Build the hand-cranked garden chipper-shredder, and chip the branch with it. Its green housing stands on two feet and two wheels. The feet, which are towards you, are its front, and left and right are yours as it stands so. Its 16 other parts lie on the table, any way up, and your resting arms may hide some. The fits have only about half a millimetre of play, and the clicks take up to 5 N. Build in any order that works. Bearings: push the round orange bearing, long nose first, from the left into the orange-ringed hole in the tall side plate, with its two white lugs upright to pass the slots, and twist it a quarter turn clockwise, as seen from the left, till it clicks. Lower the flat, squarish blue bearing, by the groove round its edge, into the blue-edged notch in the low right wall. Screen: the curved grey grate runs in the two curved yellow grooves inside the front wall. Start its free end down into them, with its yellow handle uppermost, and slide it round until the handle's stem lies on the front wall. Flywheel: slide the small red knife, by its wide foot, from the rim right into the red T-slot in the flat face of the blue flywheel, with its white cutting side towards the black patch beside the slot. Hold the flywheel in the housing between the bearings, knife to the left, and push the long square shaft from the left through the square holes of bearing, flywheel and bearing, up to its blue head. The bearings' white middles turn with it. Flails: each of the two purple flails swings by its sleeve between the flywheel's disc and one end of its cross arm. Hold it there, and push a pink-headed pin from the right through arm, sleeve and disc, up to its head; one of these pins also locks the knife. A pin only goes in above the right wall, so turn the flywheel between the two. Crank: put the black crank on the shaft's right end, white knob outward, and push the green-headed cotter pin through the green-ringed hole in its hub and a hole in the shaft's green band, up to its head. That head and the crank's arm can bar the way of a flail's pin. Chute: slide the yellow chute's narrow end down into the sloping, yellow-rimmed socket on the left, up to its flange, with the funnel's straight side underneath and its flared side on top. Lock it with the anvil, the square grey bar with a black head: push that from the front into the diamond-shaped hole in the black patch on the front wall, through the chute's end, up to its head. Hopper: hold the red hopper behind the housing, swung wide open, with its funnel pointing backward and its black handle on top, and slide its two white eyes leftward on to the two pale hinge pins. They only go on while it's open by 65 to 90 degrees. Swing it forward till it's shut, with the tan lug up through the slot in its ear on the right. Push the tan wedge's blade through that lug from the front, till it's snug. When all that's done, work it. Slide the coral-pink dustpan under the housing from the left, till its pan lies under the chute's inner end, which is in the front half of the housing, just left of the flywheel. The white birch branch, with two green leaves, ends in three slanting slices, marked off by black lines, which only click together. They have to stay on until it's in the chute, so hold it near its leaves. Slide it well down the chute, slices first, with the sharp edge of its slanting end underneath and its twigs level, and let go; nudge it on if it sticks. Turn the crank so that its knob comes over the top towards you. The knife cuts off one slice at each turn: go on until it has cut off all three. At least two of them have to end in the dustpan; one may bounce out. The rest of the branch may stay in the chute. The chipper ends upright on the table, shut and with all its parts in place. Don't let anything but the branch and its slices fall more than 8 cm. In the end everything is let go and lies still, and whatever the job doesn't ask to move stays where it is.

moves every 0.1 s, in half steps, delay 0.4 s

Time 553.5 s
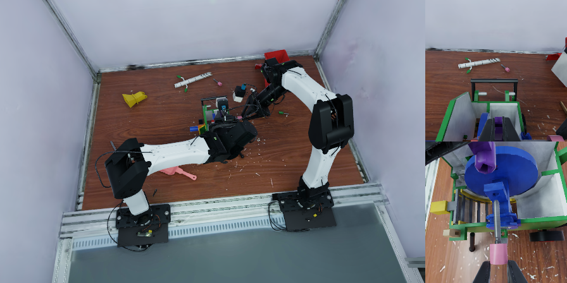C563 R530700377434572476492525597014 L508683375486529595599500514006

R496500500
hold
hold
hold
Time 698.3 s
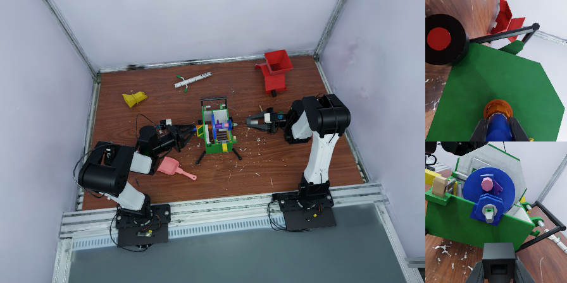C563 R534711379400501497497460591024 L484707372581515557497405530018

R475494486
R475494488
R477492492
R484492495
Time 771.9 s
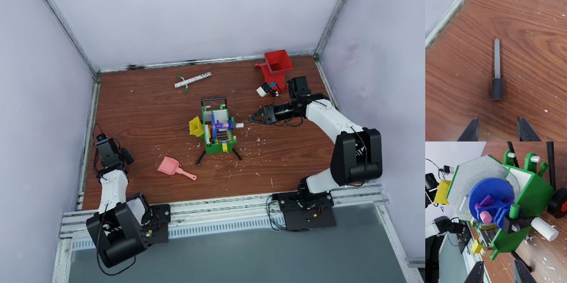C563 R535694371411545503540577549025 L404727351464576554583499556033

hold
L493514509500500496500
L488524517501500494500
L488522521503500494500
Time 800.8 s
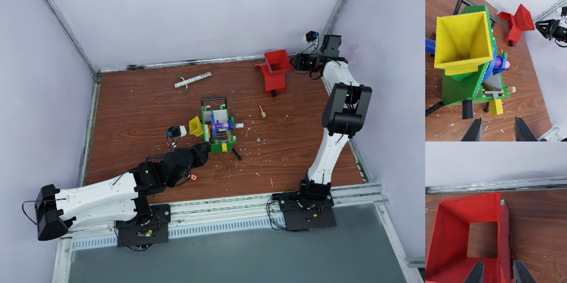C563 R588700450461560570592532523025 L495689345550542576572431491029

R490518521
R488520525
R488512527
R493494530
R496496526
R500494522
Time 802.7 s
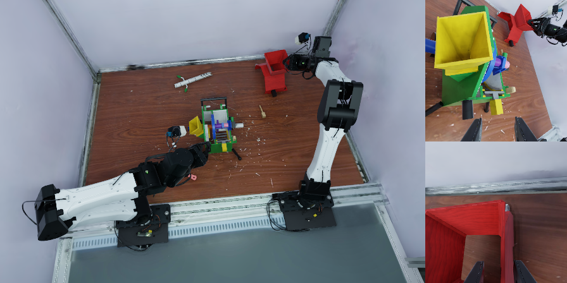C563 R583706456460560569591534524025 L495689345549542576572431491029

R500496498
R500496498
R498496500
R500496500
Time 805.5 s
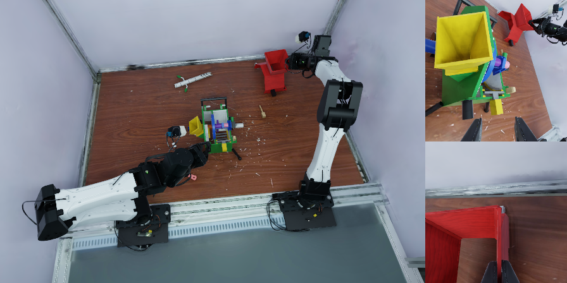C563 R584706457461560570592532523003 L495689345549542576572431491029

R500480498 L504490504510500505500
R500458498 L507480509517500510500
R495430489489504509498 L513466515527500516500
R489400485482506516498 L516454518534502521500
R489396489488508517498 L515456515530502519500
R478398476486510521498 L513458513532502521500
R468416457480510524498 L511458513532502521500
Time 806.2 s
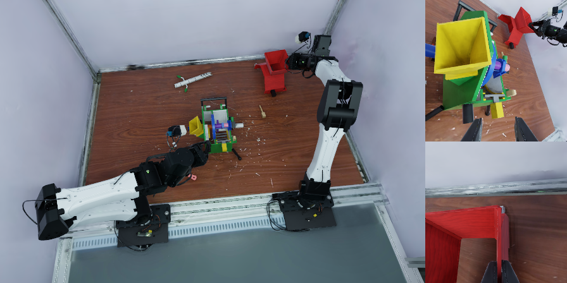C563 R584705456461563568592534522003 L495688347547540579575435488029

R461410448480508526498 L513460513532502521500
R451388443486508527498 L513458513532502521500
R443372437490508527498 L513458511532502523500
R440366430491508527498 L513458511532502523500
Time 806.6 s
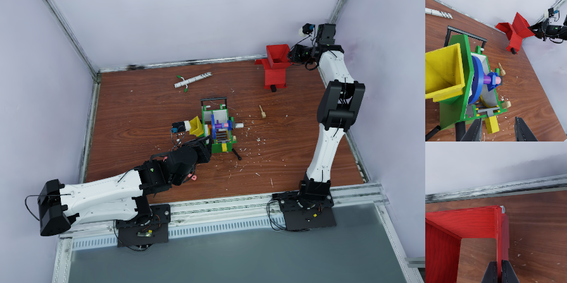C563 R583697454460567563590542512003 L497682349544532584580444479029

R438372428494508526498 L513458511532502521500
R438384426492510525498 L513460509532502521500
R441398424490510527498 L515462509532504521500
R439412420486510527498 L515464509534504523500
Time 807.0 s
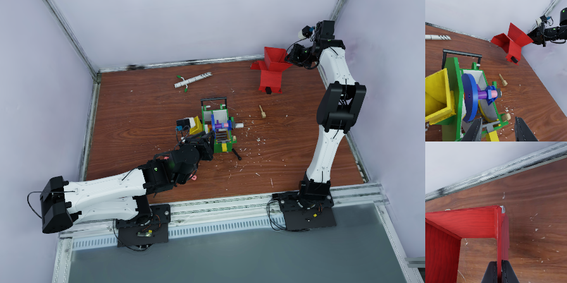C563 R577691445456571555585552500003 L499677352541524588585457472029

R441420420486510527498 L515466511534504523500
R441422420486508527498 L513472511534502523500
R441420420486508527498 L511478511532502525500
R441416420486510527498 L511484511532502525500
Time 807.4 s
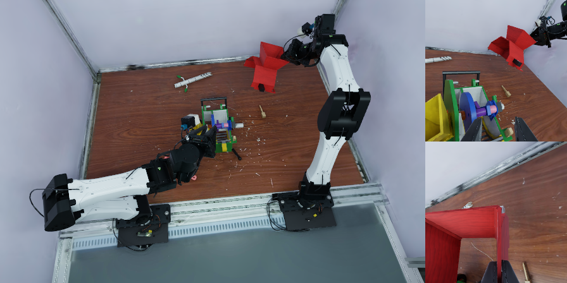C563 R569679435452570552579560491003 L501671354540515590589470466029

R441418418486510527498 L509488513532502527500
R441418416486510527498 L511490513532502527500
R443418417485510529498 L513490511534502527500
R451422425486510527498 L515490509532504525500
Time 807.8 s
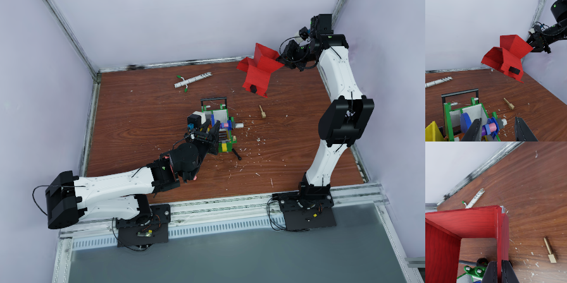C563 R561673424448571547572566480003 L503666356540504592591484461029

R454426432486508525498 L519488512536506527500
R457428438488508525498 L523484514541506530500
R470438455494506520498 L526484518545508534500
R481440470501502514498 L529484517547508534500
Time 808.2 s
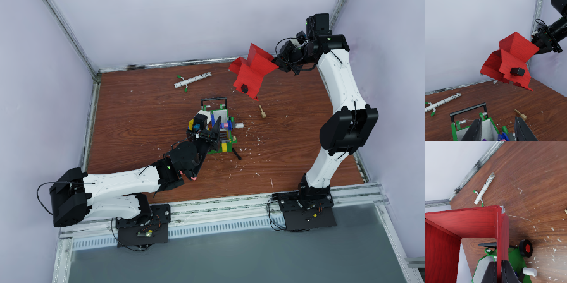C563 R553666413443570543564571470003 L504663359538495592593500462029

R490446481507500511498 L530480519549510535500
R491450487509500509498 L533478517551510535500
R491450489511498507498 L536476521551510535505
R491450489511498507498 L538470520549512533505
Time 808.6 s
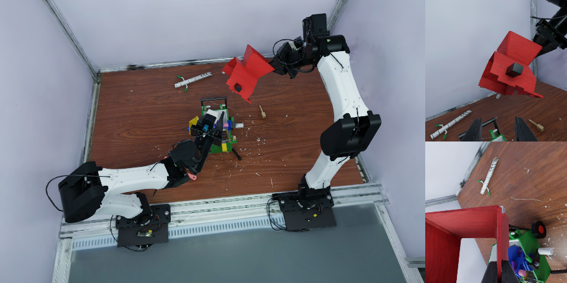C563 R549663407440570540558572461003 L507662363539485591591520465029

R491452491512496505498 L533466509540512522500
R493462491510498505498 L530460505537512517500
R495480493506498503498 L528466503533512515500
L526476506527510514500
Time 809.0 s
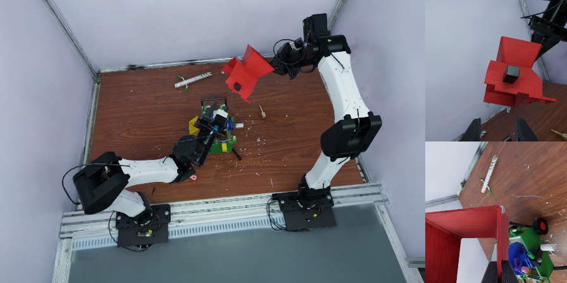C563 R548662407440569539556572459003 L510662369542476587586540470032

R500508504 L526484506519510512500
R501512506 L524488502513510509500
R501510506 L524488504509508507500
R501512506 L522492506508508505500
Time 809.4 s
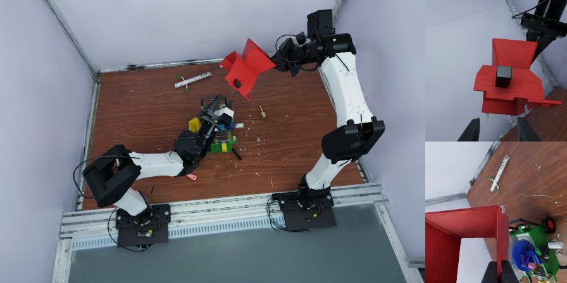C563 R547655405437565542555576465003 L513657373546466582581553476033

R501510506 L521496508506506505500
R501510506 L518502506504506504500
R501510506 L516504501502506504500
R501510506 L512504497502508504500
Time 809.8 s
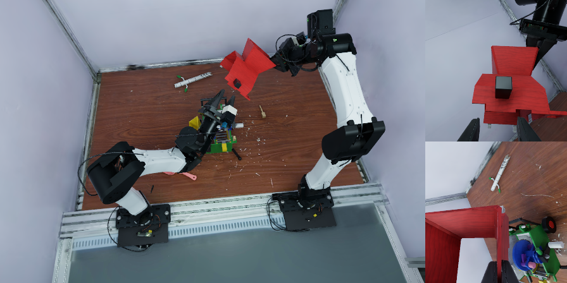C563 R547655405437565542555576465003 L515654374548463579580555478033

R502508504 L512504497502506504500
R502506504 L512506497501506506500
R502504502 L510506497501506506500
L510508497502506504500
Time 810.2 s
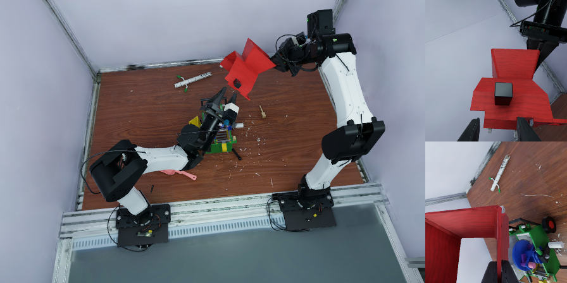C563 R547656405437565542555576464003 L516654375548462579580556478033

L508508499500504504500
L506508501
L502504500
hold
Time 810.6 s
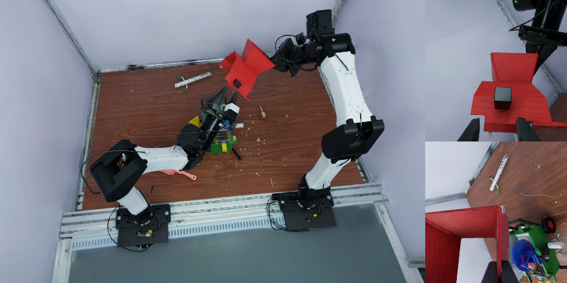C563 R547657405437566542555575464003 L517653375549462578580556477033

hold
hold
L507494513
L512488521498500502500
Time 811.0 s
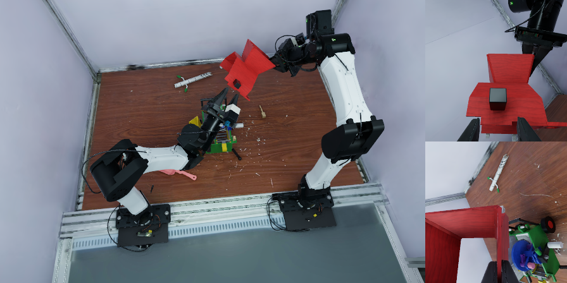C563 R547657405437566542555575464003 L518654375551462577578557476033

L514486523
L514490521
L514498517
L514500517
L511498513
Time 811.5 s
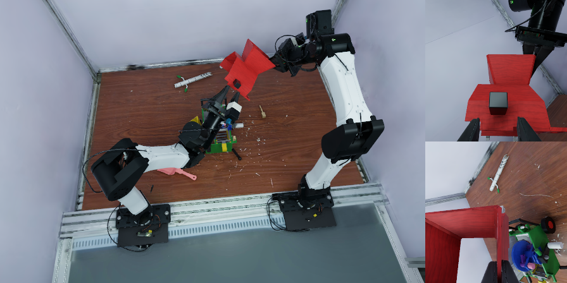C563 R547657405437566542555575464003 L519652377551463578578558477033

L509494513
L509494513
L511494515
L509496511
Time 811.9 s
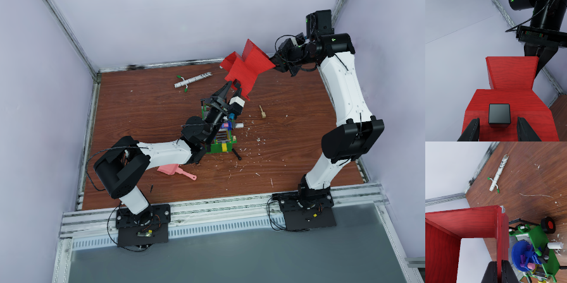C563 R547657405437566542555575464003 L520652380551464578578558476033

L505498507
hold
hold
hold
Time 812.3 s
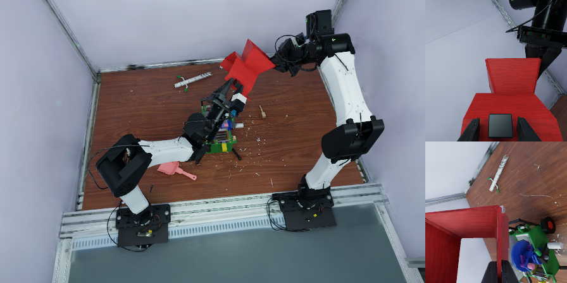C563 R547657405438566542555575464003 L522651382551464578577559476033

L502498500498502498467
L502498500498502498467
L500498500500502498483
L500498500500502498483
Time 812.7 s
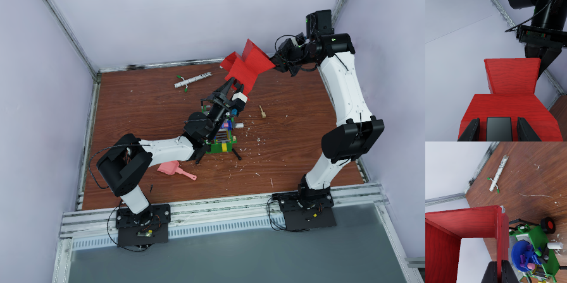C563 R547657405438566542555575464003 L522651382552464578577559476033

L500498500500502498483
hold
hold
hold
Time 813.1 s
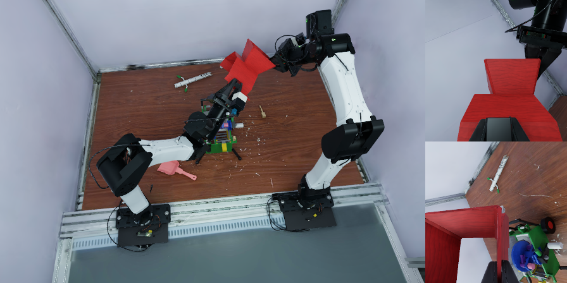C563 R547657405438566542555575463003 L522651382552464578577558475018

hold
R498498498500498500514
R498500500500498500513
R498500500500500500511
L498492496
L498492496
L496492498
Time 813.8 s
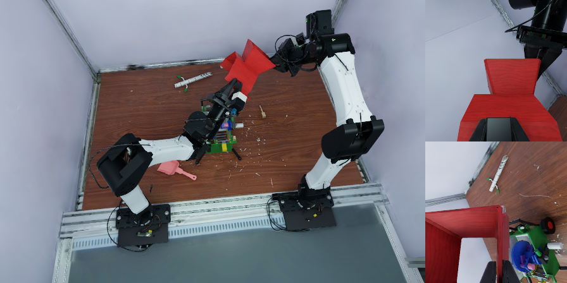C563 R547657406438566542555575464015 L523652382553465578577558474018

R515486491 L498492498
R530474483 L498492496
R536462475 L498492498
R541460470 L498494498
R526476474 L498496498
R512494479494498499500
R503506484492498499500
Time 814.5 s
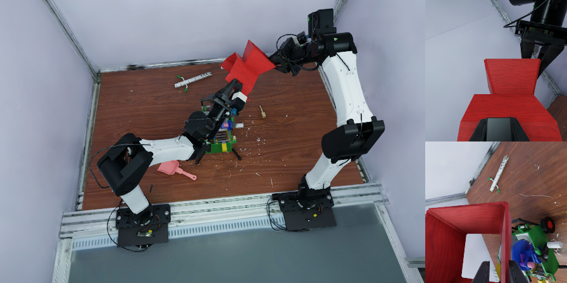C563 R550653405438565543555576465015 L522651382552464577578558474018

R503508488492498499500
R503506490494500499500
R503504492
R502504496
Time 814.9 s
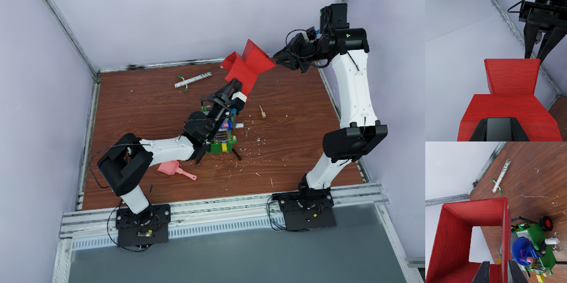C563 R553650403438565544555576465015 L522651382552464577578558475018

R502502496
hold
hold
hold
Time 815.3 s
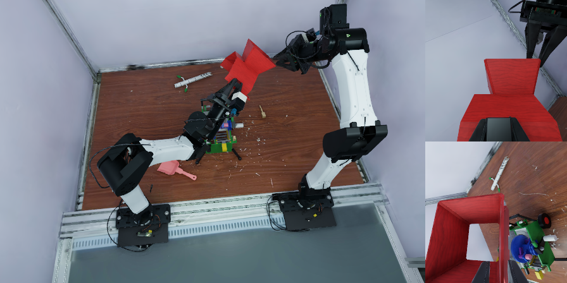C563 R553650401438566542555575464015 L522651382552464577577558475018

hold
hold
L501500494494496497490
L501500490490494495490
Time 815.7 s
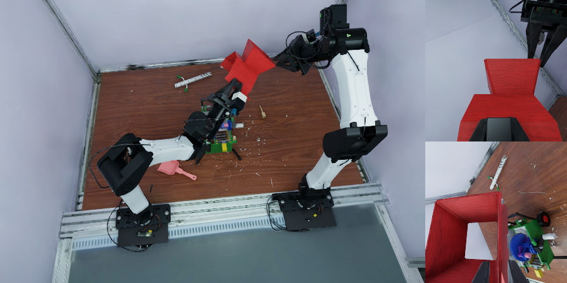C563 R553650401438566542555575464015 L522651382552464577577558475018

L499500490487490493490
L495498488485488491490
L491494491483486488490
L487490493483484486490
L485490493481482484490
L487488491480480482490
R515486489504498500500 L485484491476478480490
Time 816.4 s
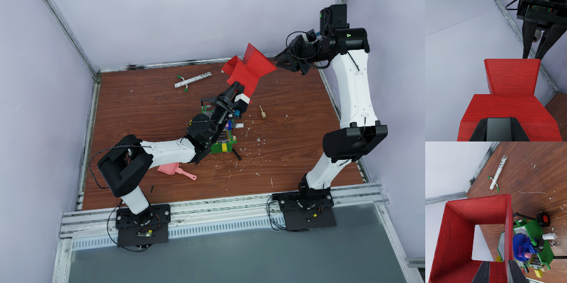C563 R553650401438566542555575464015 L524653380549468581579556474018

R530472479508494499500 L485482491476478480490
R529478466514486497500 L480484494474476480490
R516492457518476496500 L478488496474476480490
R486530451520464496500 L478492498472474479490
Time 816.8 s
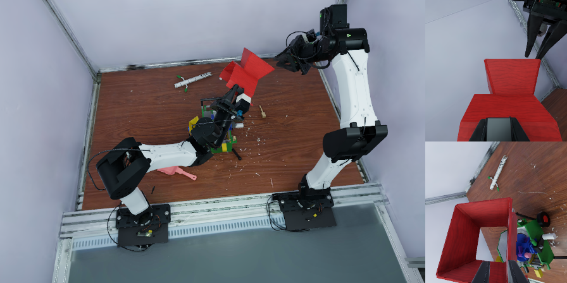C563 R554650401438566542555575464015 L524653378541473587584549476018

R466552449524454496500 L478492500470474479490
R469538465522464498500 L480494500477480486490
R463534483528464501500 L477494506475480484490
R455538488530462501500 L475496510473478484490
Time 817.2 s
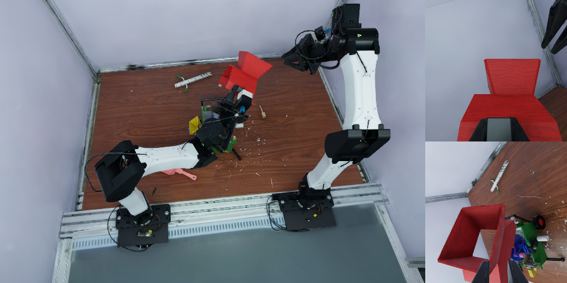C563 R559649399437564544558576470015 L523651377532479592589541479018

R451544484528464501500 L477492508473478484490
R447548483528462503500 L475494514474478482490
R449550487530462503500 L472500520471478483490
R449548487530464503500 L470502525473478484490
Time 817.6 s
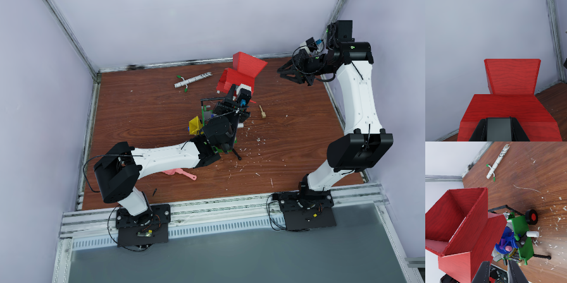C563 R555660394431563536562577486015 L521650377520489597594531484018

R447552487530462505500 L467506533473478484490
R445552487532462505500 L462518545471474485490
R447552487532462507500 L463526551471474489490
R445556487532462507500 L467540553471476489490
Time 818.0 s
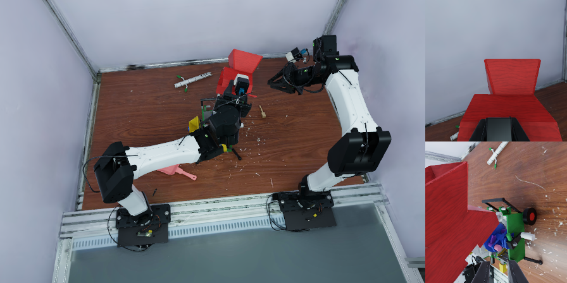C563 R549671391426561528564577501015 L519646379512498599598519489018

R445560487529462509500 L467554555469476491490
R447562489527464509500 L467558553471478491490
R451562490523466508500 L473560536477482492490
R457552490523470508500 L480560518482488494490
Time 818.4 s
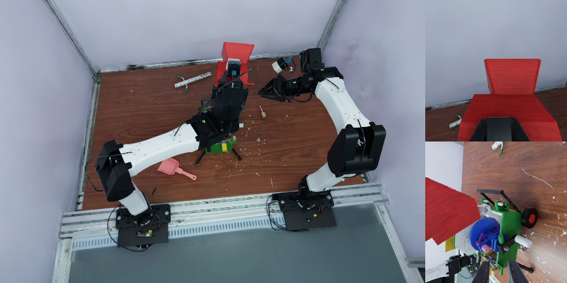C563 R543681390422558522562577517015 L515643385503506600600508496018

R461542488521472508500 L487556507486490497490
R467534487519476508500 L491552505488492499490
R473528488513480507500 L491550507490492501490
R477524486511482507500 L491552505492492503490
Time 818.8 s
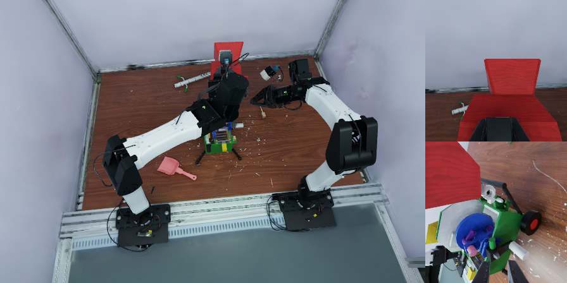C563 R537691388417554516556576534015 L510648392495517598600501505018

R479522484507484507500 L491554505493494505490
R480522482506486505500 L492556503493494507490
R480522480504486504500 L492548503495494506490
R482522480504486504500 L492536503498494502490
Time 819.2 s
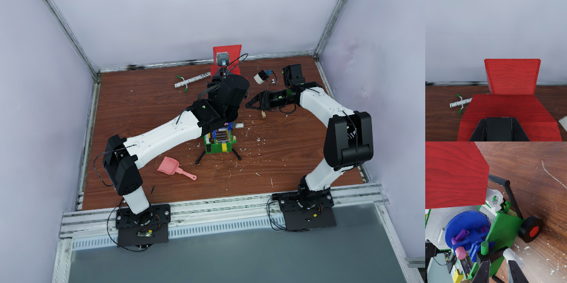C563 R533696389415551513551573546015 L509651392494520598600497507018

R482522480504486504500 L492532501
R484520480502488504500 L492526501
R486514481500490504500 L492518501
R488512481498492504500 L492512501
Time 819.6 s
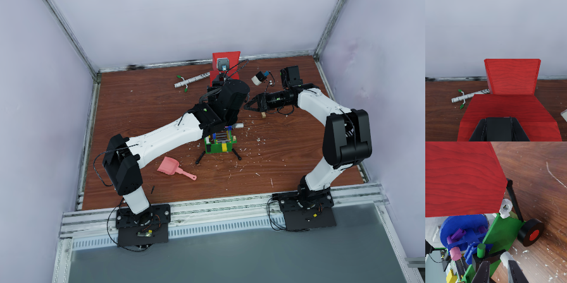C563 R532698388414550511548572550015 L509657392493522597600500507018

R490510481498494504500 L492510501
R490510481496494504500 L492512501
R490510481496494504500 L492512501
R491506485498494504500 L492512501
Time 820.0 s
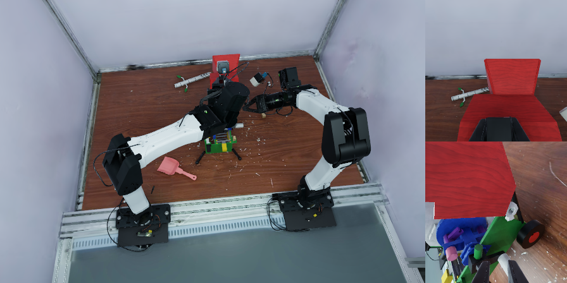C563 R531700388414549510547571553015 L509659392493522597600500507018

R495504489 L492508501
R498502496 L492506501
L494502503
L496502502
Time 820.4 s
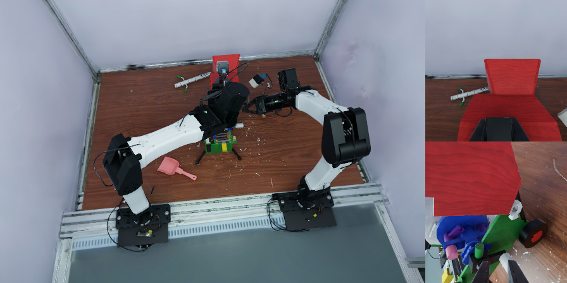C563 R530700387413549508545572553015 L509659392493523597600499507018

L498502502
hold
hold
hold
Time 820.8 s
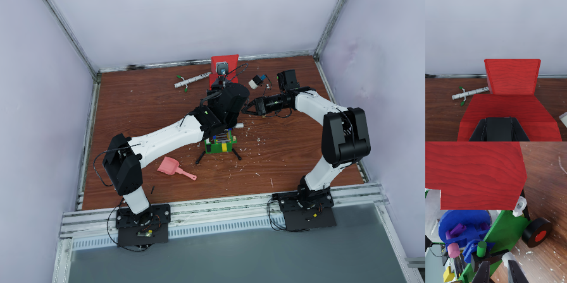C563 R530701386412548507544572553015 L508660392492522597600500509018

hold
L498502504
L493502505
L494502503
L496502502
L498500498
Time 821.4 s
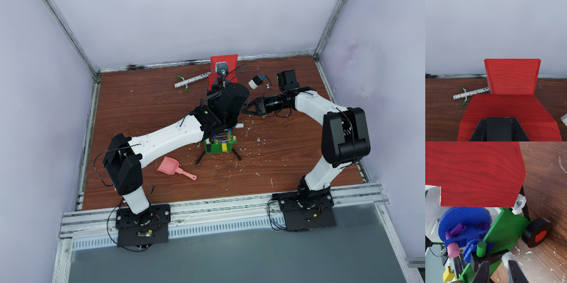C563 R530701386412548507544572553015 L508660392491522597600500509018

L498496498
L496494498
L496492498
L494492497
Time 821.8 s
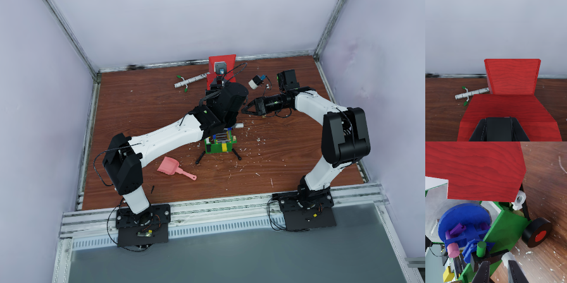C563 R530701386412548507544572553015 L507661393490523597599501511018

L494490497
L494490495
L494488495
L494488495
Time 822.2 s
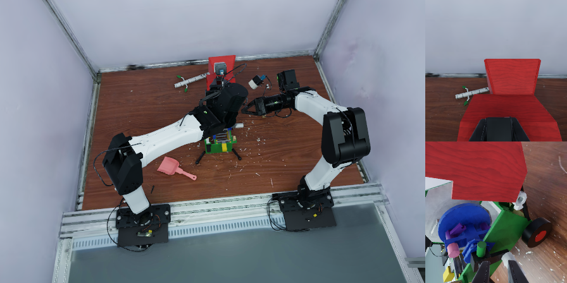C563 R530701386412548507544572553015 L506662393489523597599500511018

L494488495
L494488495
L494488495
L496488496
L496488496
L498492498
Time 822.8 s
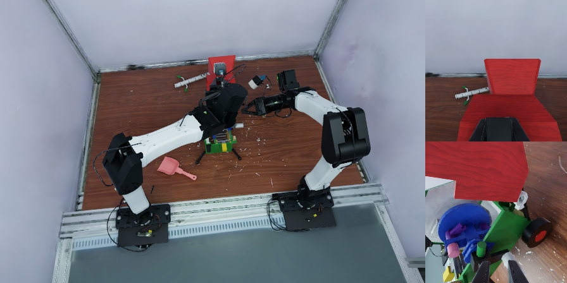C563 R530701386412548507544572553015 L506662393490523597599500511018

hold
hold
hold
hold
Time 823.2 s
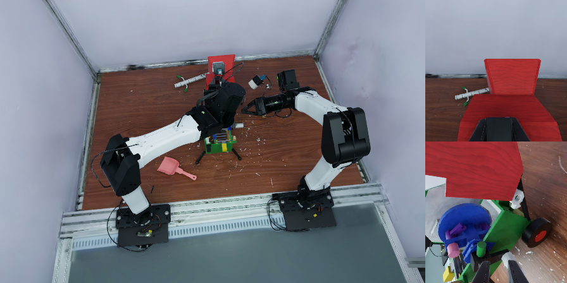C563 R530701386412548507544572553015 L505660393491522597600500510018

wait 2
L506502497
L509500493
L509500495
L506500497
L506500497
L506500497
L506498497
L506498499
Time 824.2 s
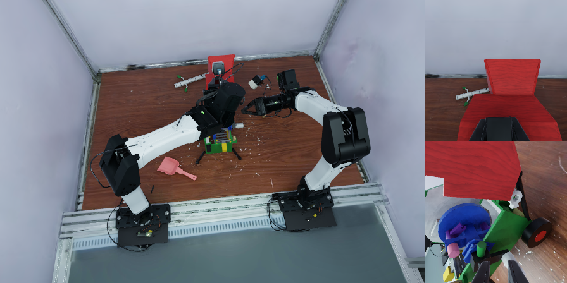C563 R530701386412548507544572553015 L505660393491523597600500509018

L504496500
L502496502
hold
hold
